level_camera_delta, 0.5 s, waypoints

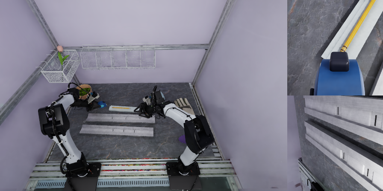R -40 719 437, -84 54 7, 54 84 -2, 56. L -346 775 540, 70 64 32, 44 -3 -90, 28. Camera 877, 0 77 63, 100 0 0

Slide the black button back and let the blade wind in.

R503502494498496501501 L489553527506481497472
